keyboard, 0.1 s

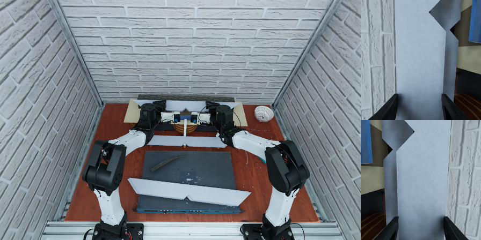R 145 686 638, -27 27 92, -1 -96 28, 59. L -73 687 646, 34 25 90, 0 96 -27, 59. Camera 890, 1 78 63, 100 -1 0

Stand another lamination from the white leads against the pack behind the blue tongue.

R> f11 w5 x17 L> f11 w5 x17
